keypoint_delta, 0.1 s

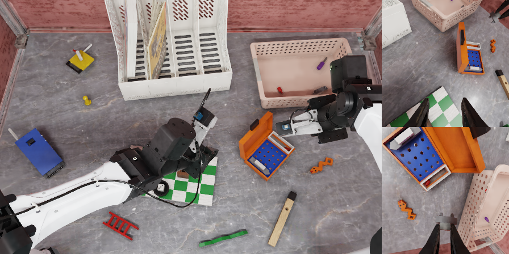R 290 716 334, -8 96 27, -21 -28 94, 14. L 33 725 279, 59 67 45, 72 -19 -67, 43. Camera 847, -1 91 42, 100 1 0

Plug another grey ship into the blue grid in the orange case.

R447484479555489530550499501 L498499499503498497496500503
